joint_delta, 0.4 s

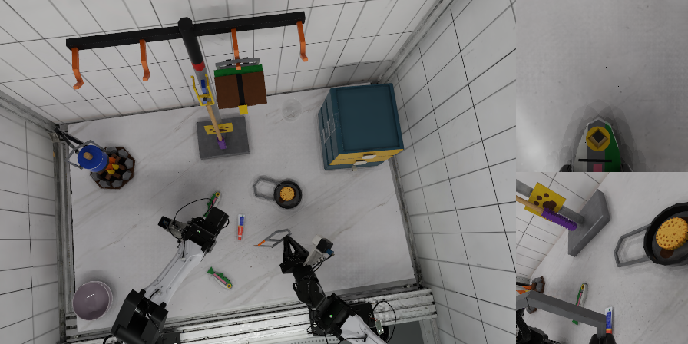R joints 42 50 13 15 25 65, 266 -163 140, 90 24 -35, -13 -63 -77, 4. L joints -37 120 80 -55 -28 -95, 333 149 22, 22 42 -88, 84 -55 -5, 27. Camera 283 -74 1164, 19 -3 -98, -14 -99 0

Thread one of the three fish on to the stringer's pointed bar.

R500500500500499500496 L454335561402572576490
